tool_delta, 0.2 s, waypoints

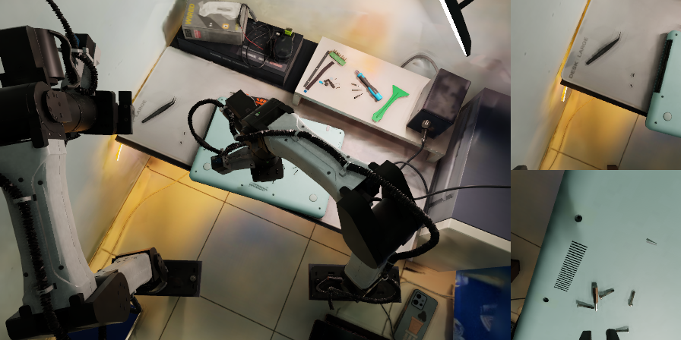R 32 807 260, 2 100 -2, -12 3 99, 9. L -257 578 291, 1 89 46, 100 0 -3, 94. Camera 892, 1 95 30, 100 -1 0

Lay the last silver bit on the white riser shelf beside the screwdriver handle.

R503494500497501497499 L500500500
